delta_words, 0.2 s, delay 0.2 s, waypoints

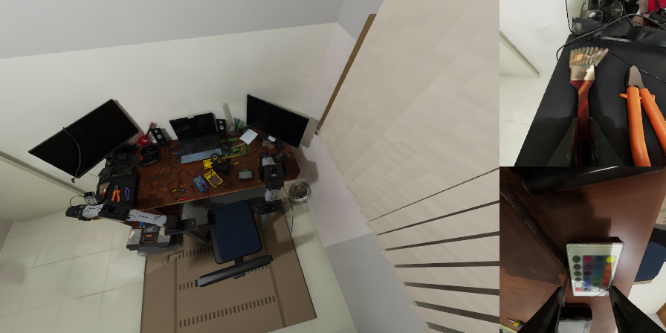R 87 1220 622, -9 100 0, 9 1 -100, 64. L -1035 1180 414, -28 62 73, 93 -2 37, 19. Camera 1239, 0 86 51, 100 1 0

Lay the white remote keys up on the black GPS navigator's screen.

R up 10 near 8 tipaway 3 open 1 L down 1 tipaway 0 close 19
